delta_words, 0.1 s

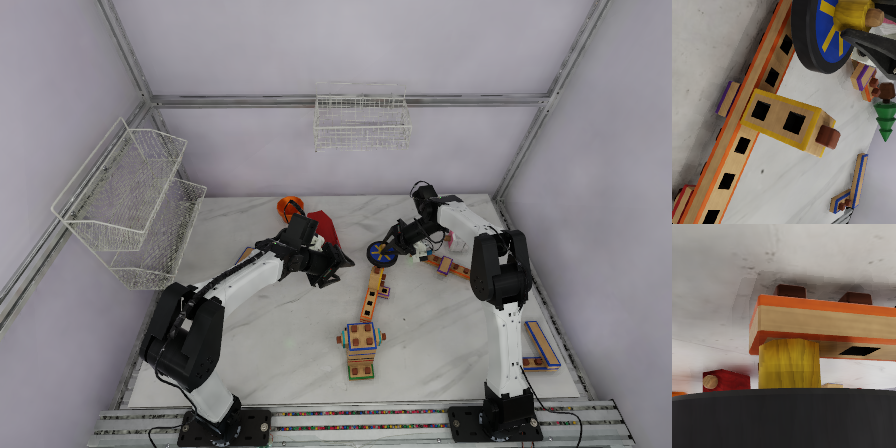R 147 794 578, -73 69 -3, -4 -9 -99, 24. L 24 730 460, 70 68 21, 61 -73 30, 55. Camera 878, 0 76 65, 100 0 0

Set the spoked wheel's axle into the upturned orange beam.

R right 1 down 2 near 1 tipaway 0 close 24 L right 0 tipaway 0 open 1
